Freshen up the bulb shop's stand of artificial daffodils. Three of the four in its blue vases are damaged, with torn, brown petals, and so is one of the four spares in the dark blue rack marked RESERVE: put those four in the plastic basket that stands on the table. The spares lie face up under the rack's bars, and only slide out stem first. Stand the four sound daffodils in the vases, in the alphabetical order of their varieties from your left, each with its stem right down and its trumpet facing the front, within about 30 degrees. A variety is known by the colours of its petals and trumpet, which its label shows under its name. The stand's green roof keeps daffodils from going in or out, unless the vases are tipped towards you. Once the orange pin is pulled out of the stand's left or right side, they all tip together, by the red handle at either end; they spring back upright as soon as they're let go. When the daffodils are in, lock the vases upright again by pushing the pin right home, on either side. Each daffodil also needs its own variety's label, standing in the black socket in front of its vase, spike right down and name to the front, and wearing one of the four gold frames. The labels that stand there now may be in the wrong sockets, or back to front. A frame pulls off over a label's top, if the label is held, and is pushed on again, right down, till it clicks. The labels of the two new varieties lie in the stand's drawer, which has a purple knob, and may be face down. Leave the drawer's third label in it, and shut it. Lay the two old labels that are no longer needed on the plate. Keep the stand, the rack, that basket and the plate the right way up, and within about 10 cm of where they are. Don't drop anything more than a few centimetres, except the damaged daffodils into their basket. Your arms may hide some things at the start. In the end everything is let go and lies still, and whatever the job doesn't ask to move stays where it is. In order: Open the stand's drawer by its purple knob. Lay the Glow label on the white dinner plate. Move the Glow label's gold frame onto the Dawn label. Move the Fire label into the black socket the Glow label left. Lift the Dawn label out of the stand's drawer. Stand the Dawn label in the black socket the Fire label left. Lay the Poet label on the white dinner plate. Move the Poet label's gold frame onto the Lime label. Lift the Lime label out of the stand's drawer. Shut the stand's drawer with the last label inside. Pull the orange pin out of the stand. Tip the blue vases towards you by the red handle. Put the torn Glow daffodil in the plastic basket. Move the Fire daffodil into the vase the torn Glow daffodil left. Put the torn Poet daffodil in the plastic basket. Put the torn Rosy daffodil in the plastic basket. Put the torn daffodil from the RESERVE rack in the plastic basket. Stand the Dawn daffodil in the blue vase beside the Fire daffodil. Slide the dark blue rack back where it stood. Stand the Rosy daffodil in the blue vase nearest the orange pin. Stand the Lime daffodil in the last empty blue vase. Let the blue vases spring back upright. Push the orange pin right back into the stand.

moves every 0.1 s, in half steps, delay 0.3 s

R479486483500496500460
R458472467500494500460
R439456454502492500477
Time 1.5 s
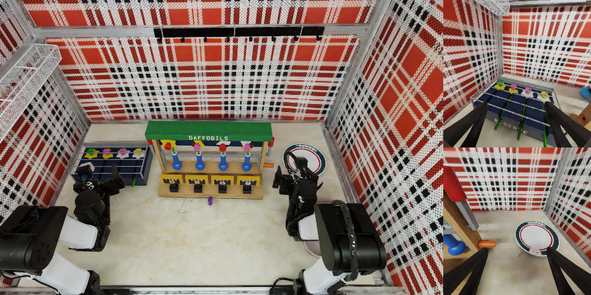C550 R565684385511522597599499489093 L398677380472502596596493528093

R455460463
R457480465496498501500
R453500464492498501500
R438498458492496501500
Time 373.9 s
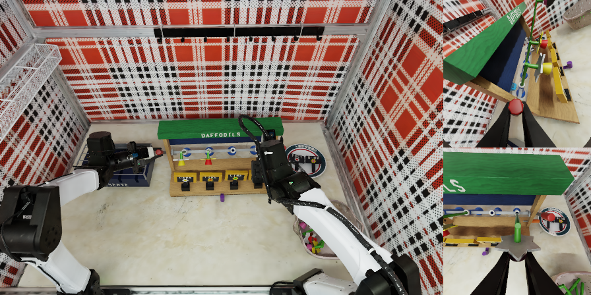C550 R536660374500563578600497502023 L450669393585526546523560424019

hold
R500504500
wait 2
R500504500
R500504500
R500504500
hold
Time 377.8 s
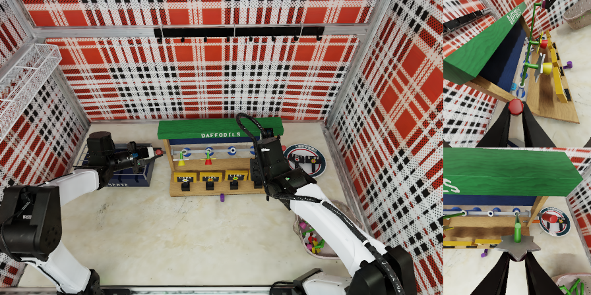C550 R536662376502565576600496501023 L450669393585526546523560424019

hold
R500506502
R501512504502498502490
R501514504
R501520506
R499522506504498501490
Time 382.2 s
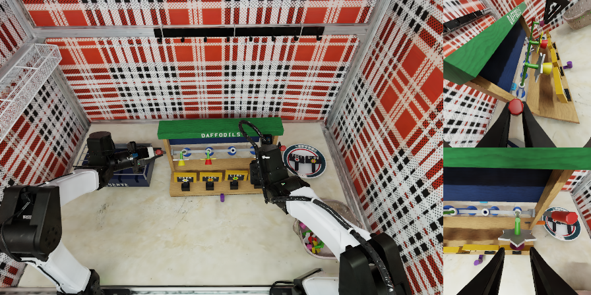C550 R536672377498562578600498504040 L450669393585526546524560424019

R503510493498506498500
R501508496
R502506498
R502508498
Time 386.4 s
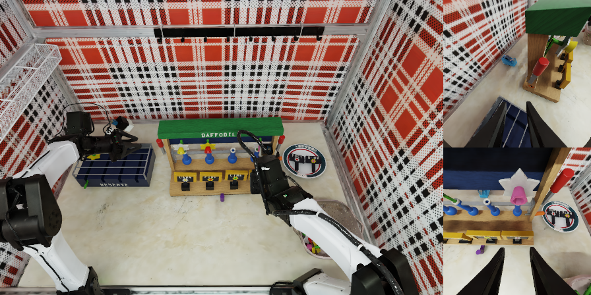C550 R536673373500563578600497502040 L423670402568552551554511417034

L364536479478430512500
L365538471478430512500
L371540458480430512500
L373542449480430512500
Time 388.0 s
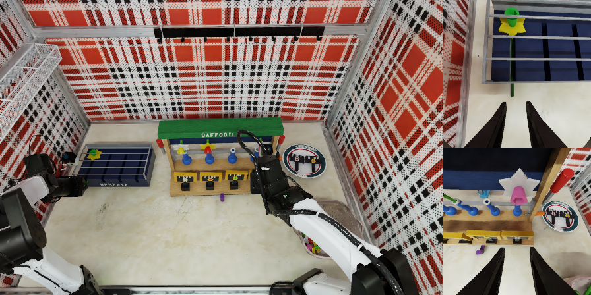C550 R536673373500563578600497502040 L374700377503584554600497499034

L496498501
hold
hold
hold
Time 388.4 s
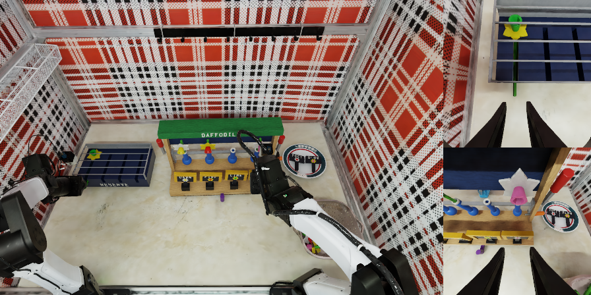C550 R536673373500563578600497502040 L373698377500582557600500500034

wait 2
L499520508
L501536518500504498500
L499544520
L502552522495504497500
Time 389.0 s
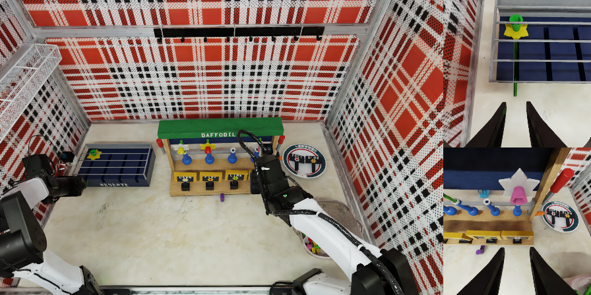C550 R536673373500563578600497502040 L372698377500582557600500500034

L505544519498506498500
L506536521
L503528520
L505528517
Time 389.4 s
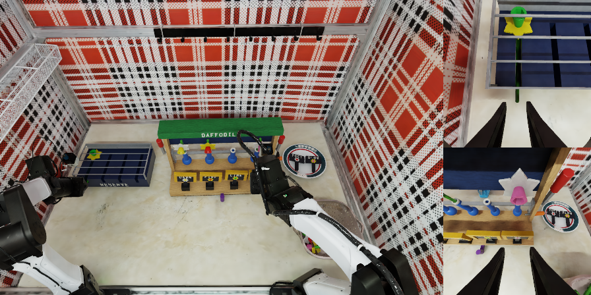C550 R536673373500563578600497502040 L371704379500583556600500500034

L509528517
L509528519
L511528518
L511524516
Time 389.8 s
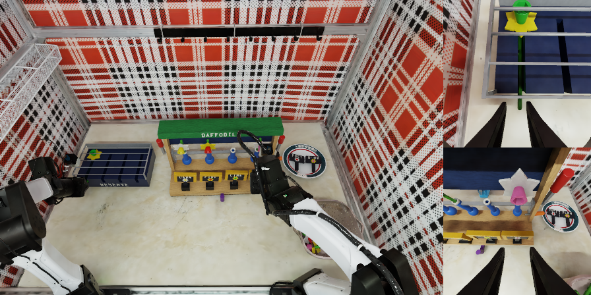C550 R536673373500563578600497502040 L370706381500582557600500500034

L511518514
L508514511
L510512510
L510514508
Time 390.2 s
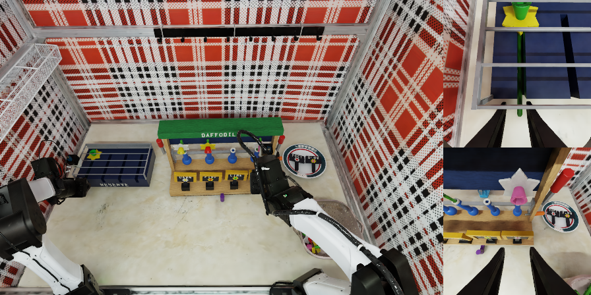C550 R536673373500563578600497502040 L371709382500582557600500499034

L510514508
L507510507
L503502508
L499496506
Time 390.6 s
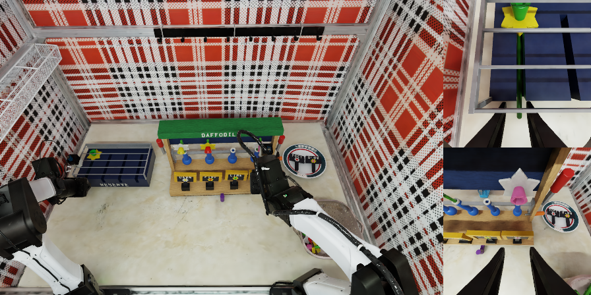C550 R536673373500563578600497502040 L371710382501583556600500498034

L499496504
hold
hold
hold
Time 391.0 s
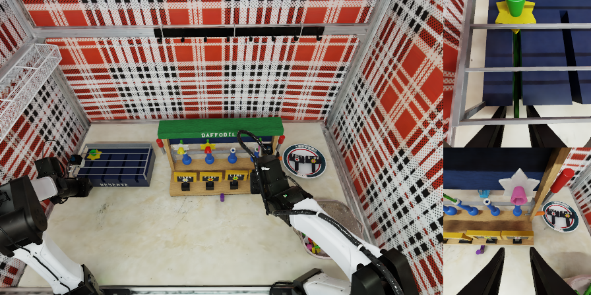C550 R536673373500563578600497502040 L372710383501583556600500498034

L500500500500500500466
L500500500500500500466
L500500500500500500487
L500500500500500500494
L500500500500500500494
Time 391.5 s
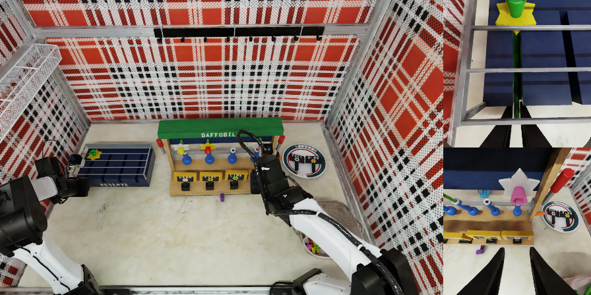C550 R536673373500563578600497502040 L372710383502583556600500498007

L500500500500500500494
L497500484494498499494
L493500471490498500494
L494500440490498500494
L497500413490498500494
L499502389490498500494
L498502383492500499494
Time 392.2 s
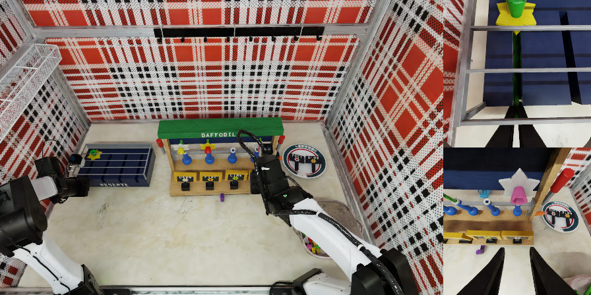C550 R536673373500563578600497502040 L372710383502583556600500497007

L499502387
L499502389
L500502419
L501502427
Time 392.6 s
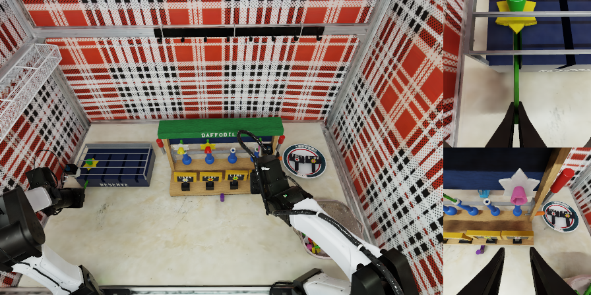C550 R536673373500563578600497502040 L371710368501584554600500498007

L501502433
L501502427
L502500443
L504500451
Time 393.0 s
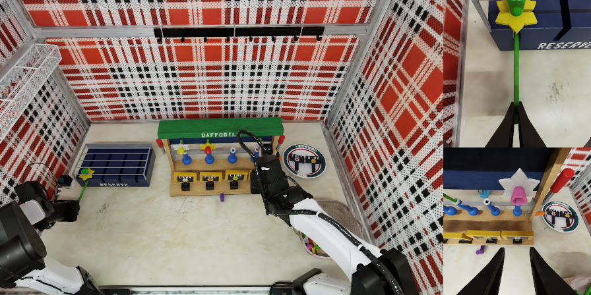C550 R536673373500563578600497502040 L371710358502584554600500496007

L505502457
L511504456
L513504459
L514502463
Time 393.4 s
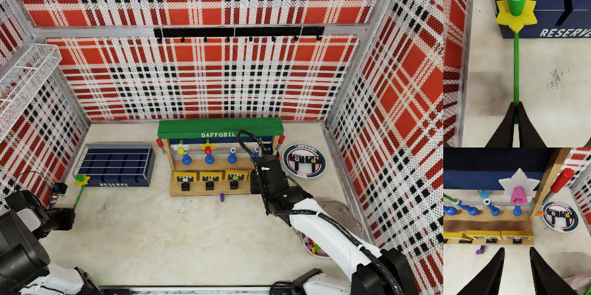C550 R536673373500563578600497502040 L370709351500585553600501498007

L518502464
L518502464499502494494
L520504466501504494494
L520504472501504494494
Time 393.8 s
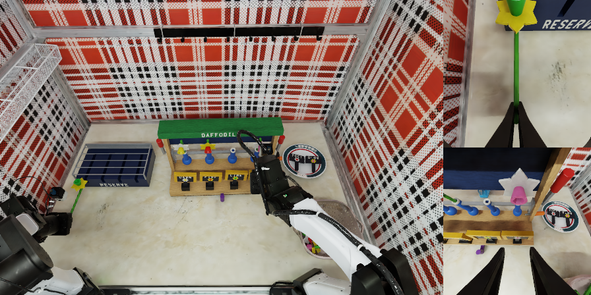C550 R536673373500563578600497502040 L369709347499585553600502499007

L521502480501504494494
L522500486501504494494
L520500488503504493494
L520500488503504493494
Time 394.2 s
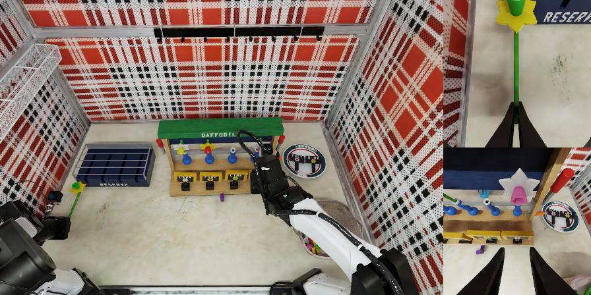C550 R536673373500563578600497502040 L368709344499585552600502500007

L520500488503504493494
L517500491
L511500494
L506502497
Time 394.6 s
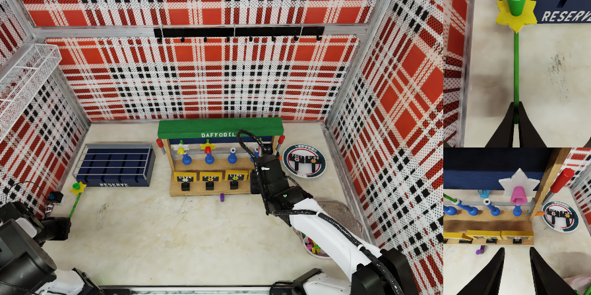C550 R536673373500563578600497502040 L370709344500585553600501499007

hold
hold
hold
hold
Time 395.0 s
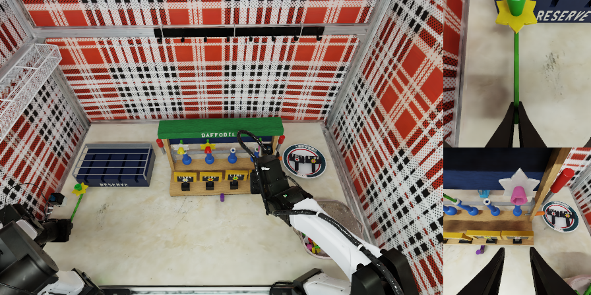C550 R536673373500563578600497502040 L371709343502585553600499498007

R464474494497500527500 L490458504516506520494
R427446486495502554500 L483416509531514537494
R396418475491502575500 L498382535545526549494
R385402467487504588500 L516372558547536551494
R392402450477506591500 L545386573544542543494
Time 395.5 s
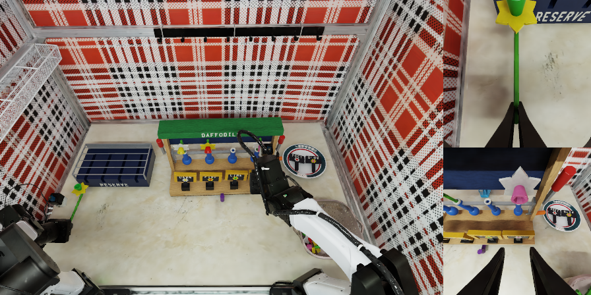C550 R533672372495564576600505502040 L370705343497581558600506496007

R398406437469506591500 L565392580541546539494
R403402423461506590500 L577396578541546536494
R408400416454504587500 L584396575540544534494
R417400407448504584500 L593396569542544529494
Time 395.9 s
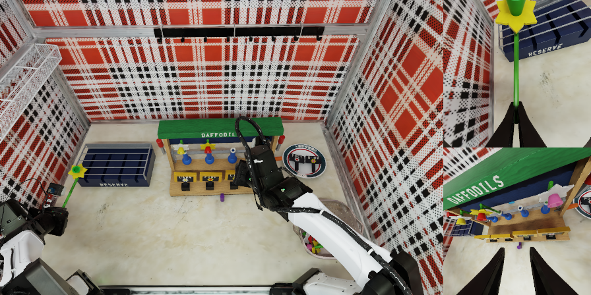C550 R515658367469562572589545500040 L375686351493564576593532482007

R423402398443502581500 L598396564541544527494
R436402387436500576500 L605396555543542525494
R445400382431498571500 L610394550543542523494
R454398376426496566500 L615392541542542521494
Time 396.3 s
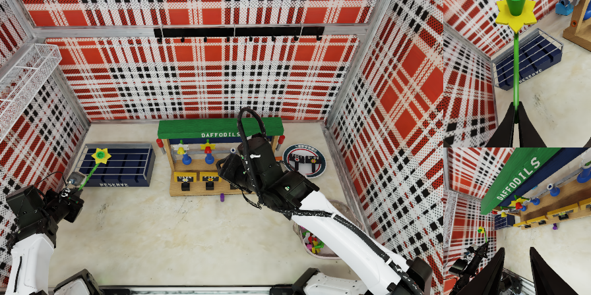C550 R501642356445558560563576486040 L392674361508550586580548465007

R461402369423494562500 L613394533544540519494
R479436402442496542500 L615396521544540517494
R494466440461498523500 L620400512543540515494
R503488473477502510500 L622402501542540511494
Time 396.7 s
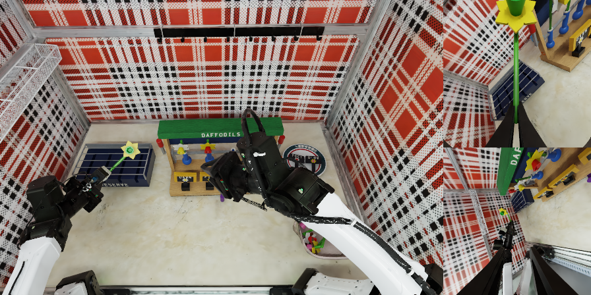C550 R491627339425551541536585461040 L414664366530538587564560452007

R502492486489500504500 L623404493542542509494
R502490489494500503500 L622412479539542505494
R501488492 L621418471537542504494
R501488494 L623426460535544502494
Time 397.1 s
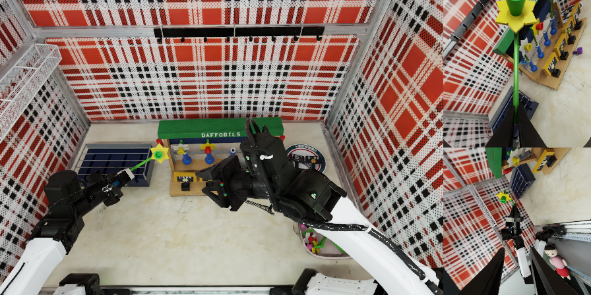C550 R490624333420550534529580448040 L436656364553529580546570445007

R499490494 L622432456533544500494
R499496496 L581442476526528498494
L540450497520510497494
L508452513517498495494
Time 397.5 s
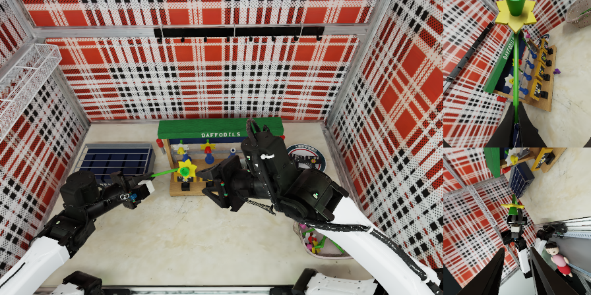C550 R491623332420550533528580446040 L457651355574522564527577442007

L503454516515496493494
L501456516513494494494
L503458516513494494494
L502464514511494494494
